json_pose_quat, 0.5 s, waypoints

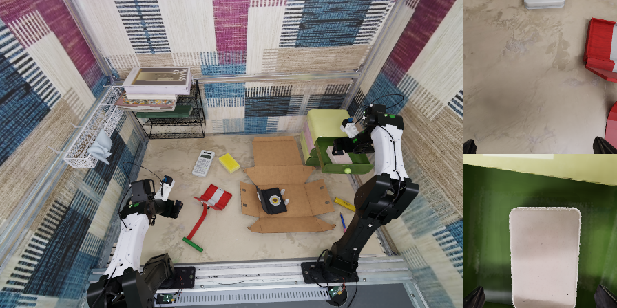R 406 -435 225, 31 3 -95, 5 -100 -2, 93. L 261 312 112, 53 -20 -83, -33 -94 1, 94. Camera -109 46 883, 63 0 -78, -3 -100 -3
{"right": {"position": [0.406, -0.435, 0.225], "rotation": [0.011, -0.987, -0.025, -0.155], "gripper": 0.093}, "left": {"position": [0.261, 0.312, 0.112], "rotation": [0.054, 0.942, -0.160, 0.289], "gripper": 0.094}}

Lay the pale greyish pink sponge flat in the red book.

{"right": {"position": [0.427, -0.437, 0.181], "rotation": [0.014, -0.987, -0.028, -0.156], "gripper": 0.094}, "left": {"position": [0.263, 0.312, 0.115], "rotation": [0.054, 0.941, -0.162, 0.293]}}
